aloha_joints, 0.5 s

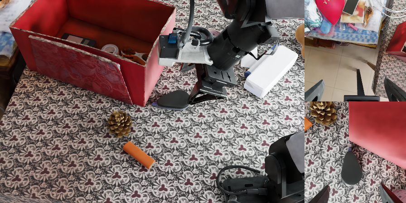R joints 14 77 41 -42 -28 -74, 216 -176 58, 8 50 -86, 100 0 8, 73. L joints 12 76 98 -84 5 11, 270 356 302, 47 1 -88, 1 -100 -1, 92. Camera -170 -71 555, 58 -5 -82, -9 -100 0
[0.214, 1.329, 1.705, -1.470, 0.092, 0.195, 1.00, 0.238, 1.346, 0.720, -0.731, -0.481, -1.292, 0.79]

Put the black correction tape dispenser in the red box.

[0.214, 1.329, 1.705, -1.470, 0.092, 0.195, 1.00, 0.226, 1.374, 0.675, -0.679, -0.558, -1.348, 0.79]
